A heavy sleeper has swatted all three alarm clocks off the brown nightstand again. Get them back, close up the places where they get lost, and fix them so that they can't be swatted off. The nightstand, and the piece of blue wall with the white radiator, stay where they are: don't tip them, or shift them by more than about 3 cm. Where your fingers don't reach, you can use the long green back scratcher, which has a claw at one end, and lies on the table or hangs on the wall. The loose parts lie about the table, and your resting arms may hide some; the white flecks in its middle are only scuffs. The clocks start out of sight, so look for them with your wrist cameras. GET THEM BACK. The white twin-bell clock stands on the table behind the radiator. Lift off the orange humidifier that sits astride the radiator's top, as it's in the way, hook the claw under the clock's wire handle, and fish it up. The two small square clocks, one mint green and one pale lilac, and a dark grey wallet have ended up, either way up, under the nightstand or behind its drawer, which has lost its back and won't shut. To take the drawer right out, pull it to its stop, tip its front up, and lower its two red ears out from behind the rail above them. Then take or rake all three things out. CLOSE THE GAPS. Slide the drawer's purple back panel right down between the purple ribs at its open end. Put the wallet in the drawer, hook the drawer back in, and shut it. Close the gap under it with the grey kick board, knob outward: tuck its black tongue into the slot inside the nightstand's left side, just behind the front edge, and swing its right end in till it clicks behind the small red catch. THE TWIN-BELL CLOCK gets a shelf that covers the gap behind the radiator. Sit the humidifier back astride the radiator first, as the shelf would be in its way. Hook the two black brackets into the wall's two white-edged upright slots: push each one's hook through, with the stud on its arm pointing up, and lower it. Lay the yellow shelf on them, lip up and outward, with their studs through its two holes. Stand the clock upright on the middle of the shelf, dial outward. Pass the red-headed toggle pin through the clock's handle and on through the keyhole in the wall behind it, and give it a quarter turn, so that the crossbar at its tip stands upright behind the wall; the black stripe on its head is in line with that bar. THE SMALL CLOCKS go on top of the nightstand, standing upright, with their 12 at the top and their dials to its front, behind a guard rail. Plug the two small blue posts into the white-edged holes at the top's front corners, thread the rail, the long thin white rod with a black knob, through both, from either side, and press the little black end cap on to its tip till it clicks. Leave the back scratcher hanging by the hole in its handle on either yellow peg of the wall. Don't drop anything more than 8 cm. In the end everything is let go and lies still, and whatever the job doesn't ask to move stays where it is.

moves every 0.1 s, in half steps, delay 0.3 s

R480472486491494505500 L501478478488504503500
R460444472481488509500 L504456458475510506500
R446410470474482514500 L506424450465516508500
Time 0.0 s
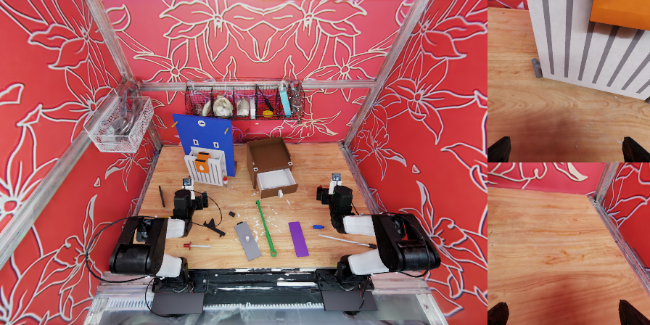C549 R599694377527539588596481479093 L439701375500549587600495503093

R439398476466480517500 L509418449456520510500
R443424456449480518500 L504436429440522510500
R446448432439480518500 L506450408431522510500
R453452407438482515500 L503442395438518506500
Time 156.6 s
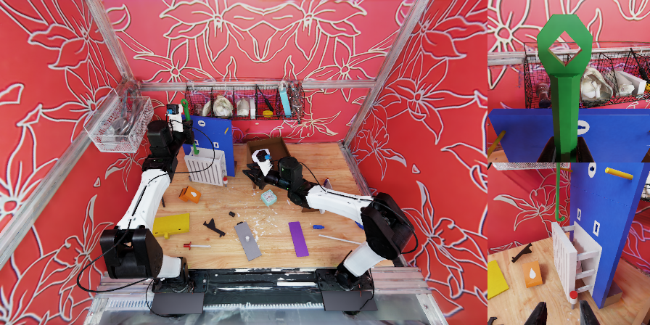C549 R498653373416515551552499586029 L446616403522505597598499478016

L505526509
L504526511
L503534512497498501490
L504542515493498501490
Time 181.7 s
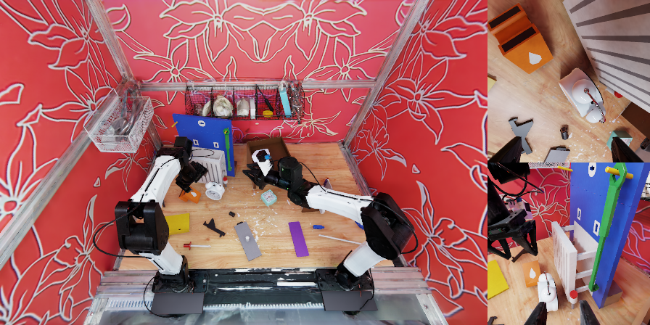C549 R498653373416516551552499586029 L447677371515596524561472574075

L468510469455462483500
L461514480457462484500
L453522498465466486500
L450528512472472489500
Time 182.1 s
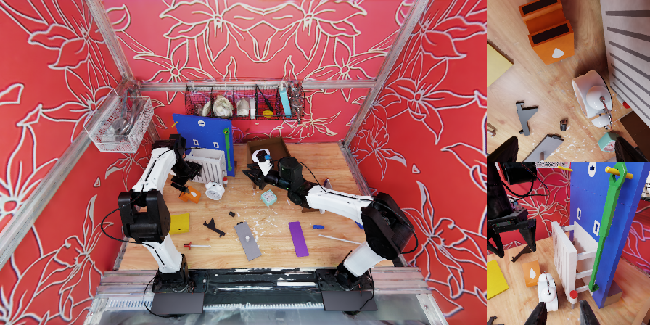C549 R498653373416516551552499586029 L442677370518598510545482588081

L453532515477478492500
L465524508481484493500
L476526500484488492500
L485528491486490493500
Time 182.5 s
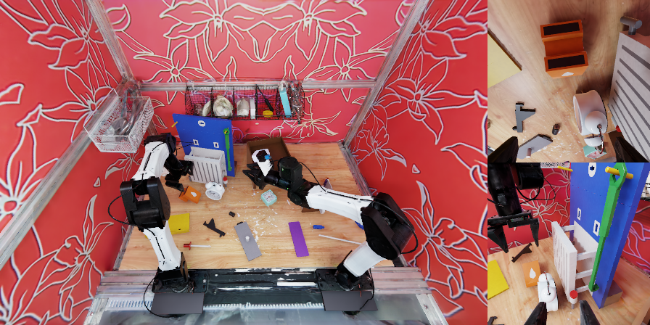C549 R498653373416516551552499586029 L434681375522598503528491595081

L488532488486492493500
L489532490487494494500
L490530489487494494500
L493528488487494494500
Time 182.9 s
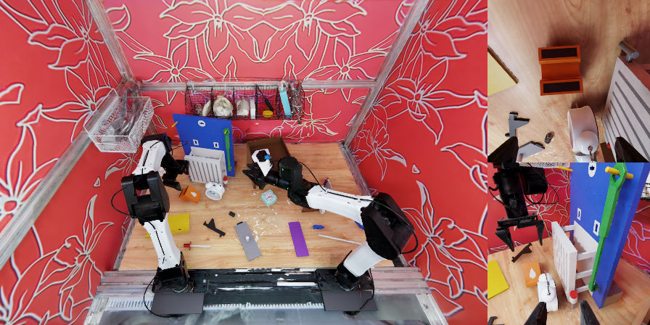C549 R498653373416516551552499586029 L429685379522597501523493597081

L493524488487496494500
L495524487487496494500
L495524487487496494500
L495520487489496495500
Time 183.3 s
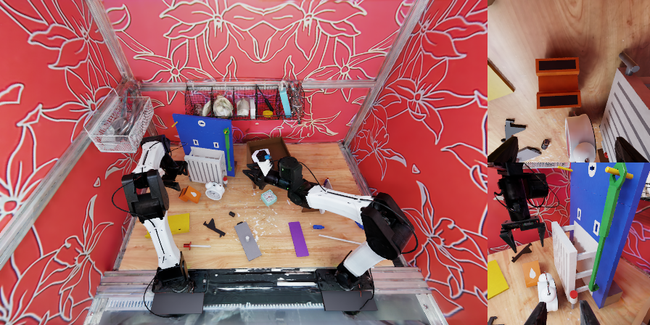C549 R498653373416516551552499586029 L426688381522597501521494598081

L498514486489496495500
L499510484489498495500
L501508483489498495500
L502506481491498496500
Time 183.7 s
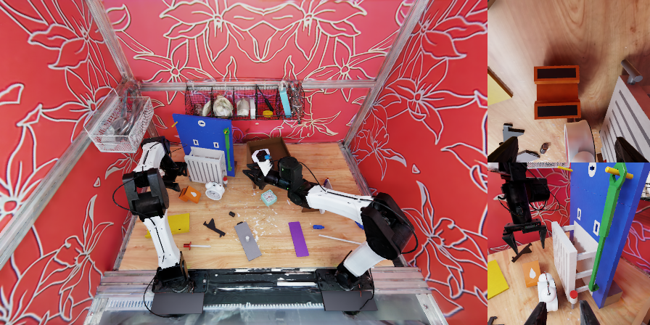C549 R498653373416516551552499586029 L425691381523597500520495598081

L502504481491498496500
L502504481491498496500
L502504481491498496500
L504504482491498496500
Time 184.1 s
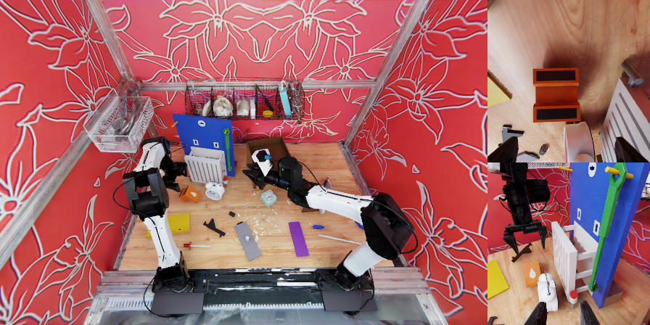C549 R498653373416516551552499586029 L425692382523597500519496598081

L505504485493498497500
L503504488495500497500
L502504492
L501504494
L500504496
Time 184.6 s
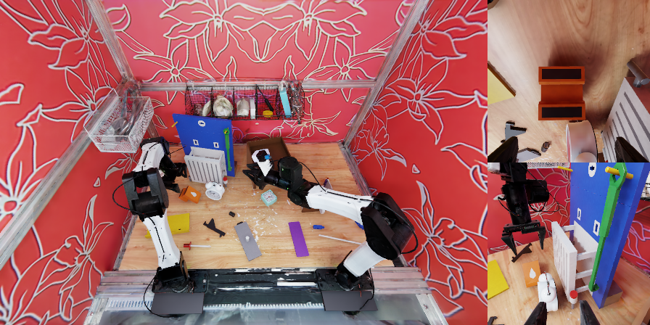C549 R498653373416516551552499586029 L425692380524597498518498598081

hold
hold
hold
hold
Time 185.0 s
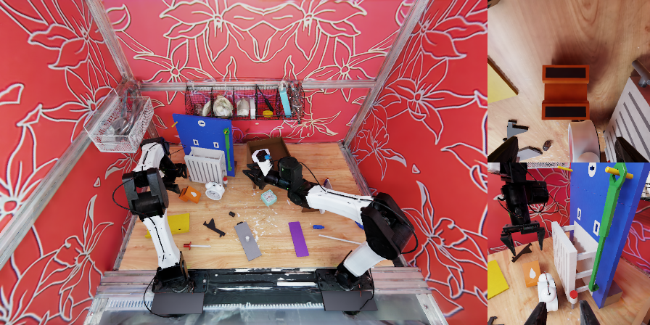C549 R498653373416516551552499586029 L425692379525597496518499598081

L505520504
L510536507503500499500
L512546512506500501500
L510540520510500502500
L510530527512500503500
L507516528512500503500
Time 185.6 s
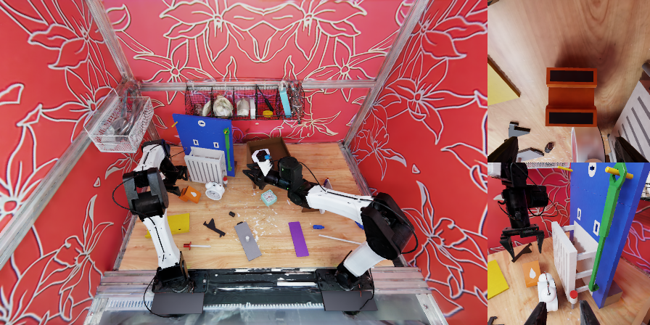C549 R498653373416516551552499586029 L426696377526596494518501598081

L510512520508500502500
L511512514
L512514508502500501500
L514516504
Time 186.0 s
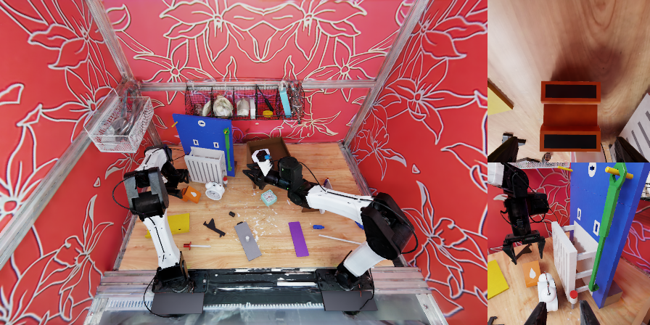C549 R498653373416516551552499586029 L426700378525597496518500598081

L514516504502502501500
L514514504
L511506510
L509500513
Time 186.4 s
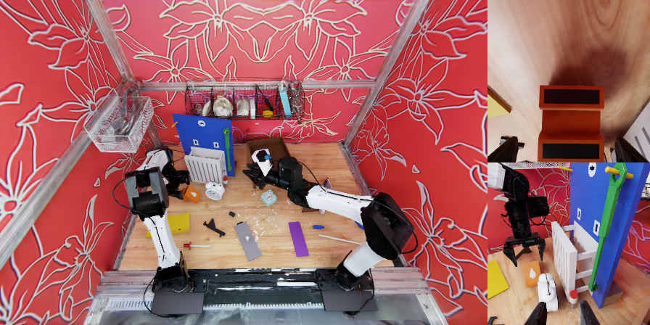C549 R498653373416516551552499586029 L427703377525597495517501599081

L507498514
L507498512
L506498511
L503498508
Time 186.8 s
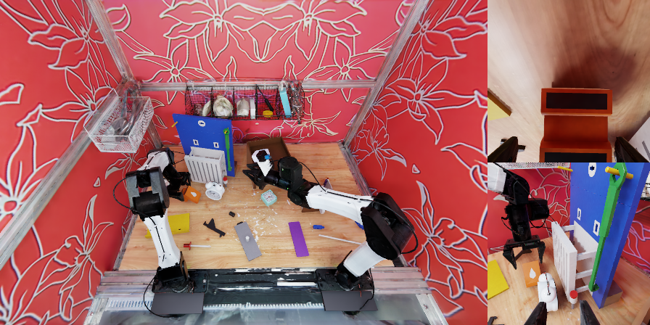C549 R498653373416516551552499586029 L428704377526597494518501598081

L500498504
L498496504
hold
hold
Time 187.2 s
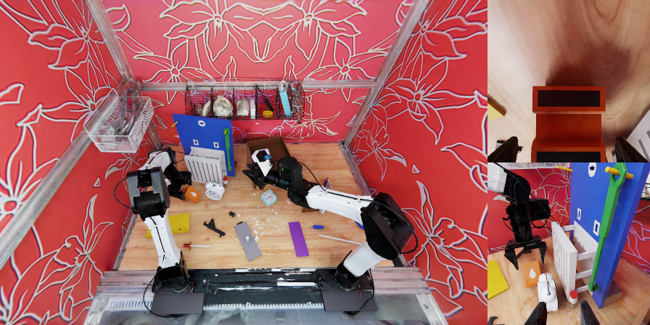C549 R498653373416516551552499586029 L428705378525597496518500598081

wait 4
L500498500500500500460
L500498500500500500460
L501500498498500499460
L501500498500500500460
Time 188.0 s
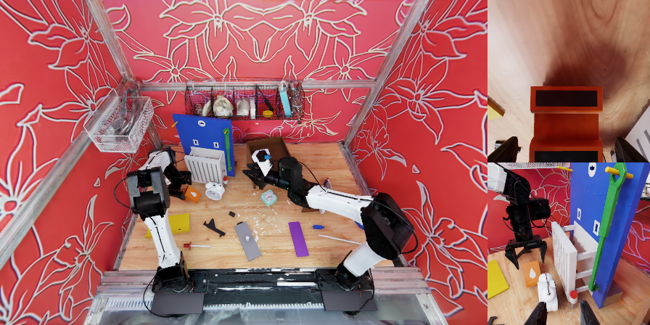C549 R498653373416516551552499586029 L428704378525597496518499598072

L501500498500500500460
L501500498498500499460
hold
hold
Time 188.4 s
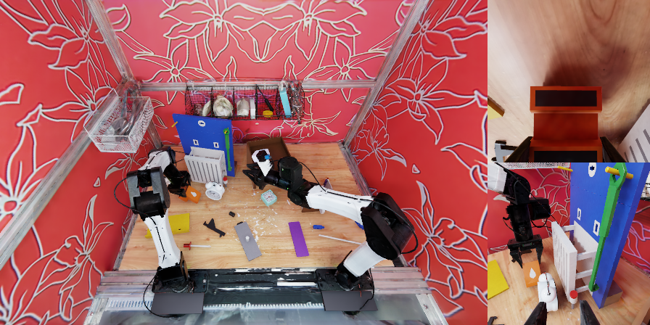C549 R498653373416516551552499586029 L428704379525597496518499598054

hold
hold
hold
hold
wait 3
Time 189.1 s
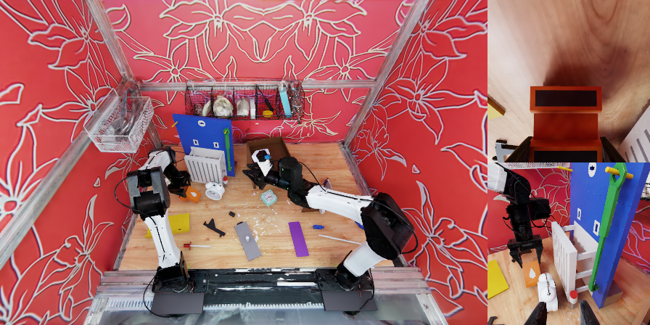C549 R498653373416516551552499586029 L428704378525597496518500598054

L499470493500506500490
L498440486497512501490
L503418495507524503490
L505410503517534506490
L511418501523542508490
L513420501528548511490
L512424503531550514490
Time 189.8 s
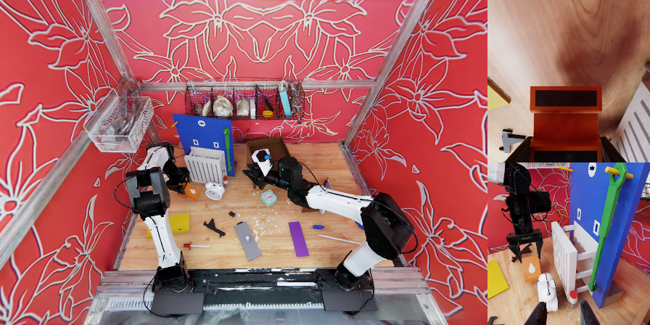C549 R498653373416516551552499586029 L428698379525597496523499597054

L511428505531550514490
L510432507533550515490
L509434509533550515490
L510434507534550516490
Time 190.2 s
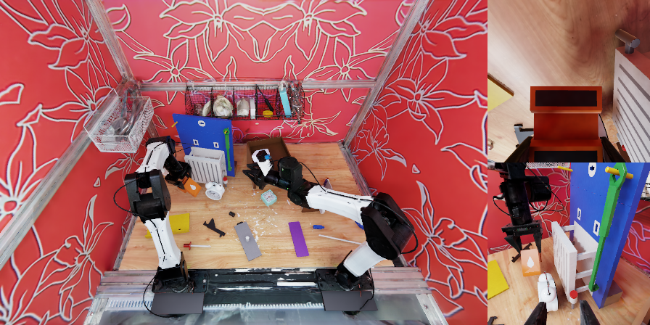C549 R498653373416516551552499586029 L431689380523597501543490590054

L511432510534550516490
L511432510535552519490
L510434511535552519490
L510434511537550520490
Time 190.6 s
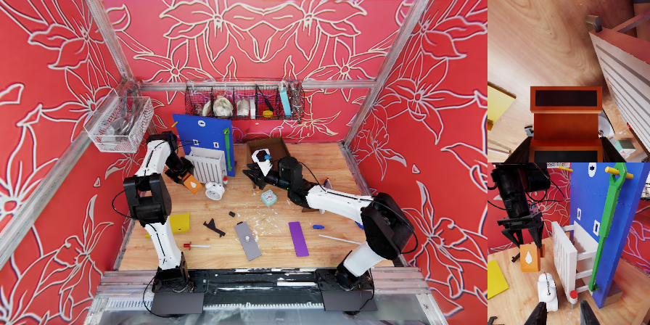C549 R498653373416516551552499586029 L434683380520598506560483578054

L509432513537550520490
L508432515539550520490
L510432516539550520490
L510432516538550522490
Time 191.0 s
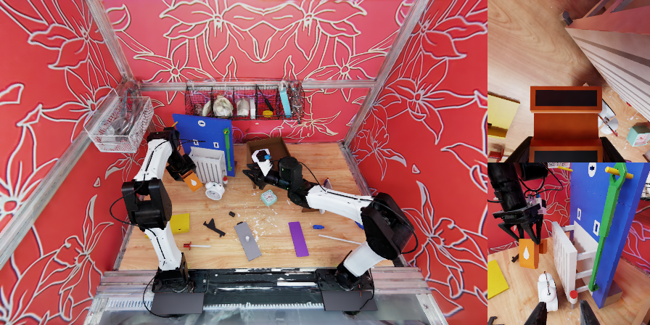C549 R498653373416516551552499586029 L437676380517598513579479557054

L510432516540550523490
L510430516540550523490
L510428516543548522490
L511428514542548524490
